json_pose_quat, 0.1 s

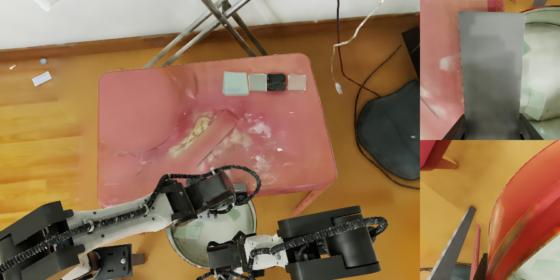R -16 -96 -95, -1 -2 -100, 74 67 -3, 4. L 138 -11 25, 23 -26 -94, -97 4 -25, 52. Camera 3 -9 856, 33 -3 -94, -11 -99 -1
{"right": {"position": [-0.016, -0.096, -0.095], "rotation": [0.002, -0.403, -0.915, 0.013], "gripper": 0.004}, "left": {"position": [0.138, -0.011, 0.025], "rotation": [0.006, 0.670, -0.721, 0.176], "gripper": 0.052}}

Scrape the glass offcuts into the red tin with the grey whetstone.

{"right": {"gripper": 0.000}, "left": {"position": [0.132, 0.002, 0.042], "rotation": [-0.004, 0.685, -0.709, 0.171], "gripper": 0.011}}
